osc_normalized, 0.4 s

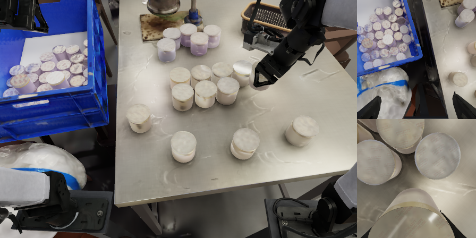R 371 -201 93, 17 24 -96, 76 -64 -2, 65. L 276 343 313, 51 1 -86, -1 -100 -2, 92. Camera -95 9 565, 55 5 -83, 5 -100 -3

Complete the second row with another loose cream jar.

[0.011, 0.051, -0.293, -0.001, 0.005, 0.087, -0.26, 0.000, 0.000, 0.000, 0.000, 0.000, 0.000, -1.00]
